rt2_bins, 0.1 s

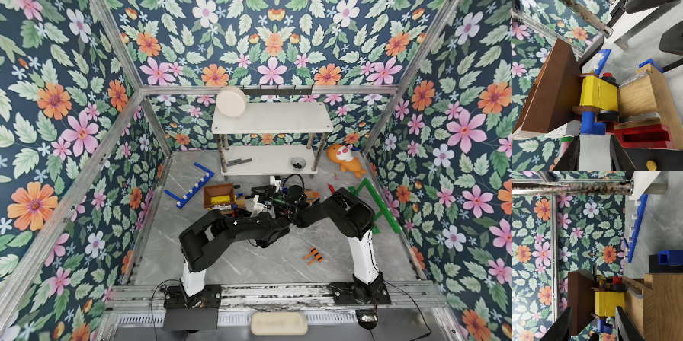R 370 80 143, 36 93 0, 0 0 -100, 39. L 286 145 134, 77 56 -30, 13 -60 -79, 29. Camera -125 84 908, 63 -1 -78, -2 -100 0

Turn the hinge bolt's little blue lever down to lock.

0 128 128 128 128 128 128 147 128 128 128 128 127 128 179
